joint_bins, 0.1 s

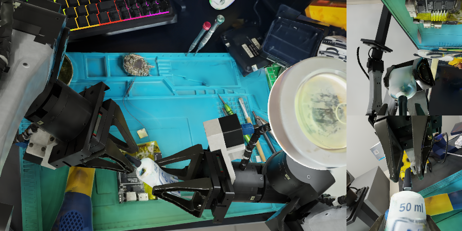R joints 31 119 38 77 -53 24, 286 23 114, 9 100 -4, 88 -9 -46, 40. L joints -16 121 96 -80 59 -86, 309 73 144, -37 -78 -50, 93 -30 -21, 28. Camera 151 200 707, 34 -31 -89, -10 -95 29

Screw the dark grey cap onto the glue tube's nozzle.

128 128 128 128 128 128 94 128 128 128 127 128 128 12
